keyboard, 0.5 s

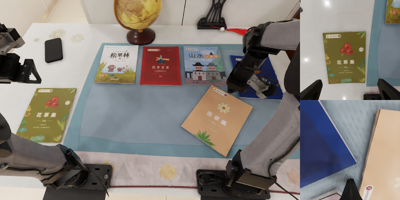R 306 533 361, 0 100 -1, -56 -1 -83, 0. L -387 369 298, 3 97 24, 100 -1 -5, 92. Camera 545, -2 86 51, 100 2 0

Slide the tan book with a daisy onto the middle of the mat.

R> a16 s5 q1
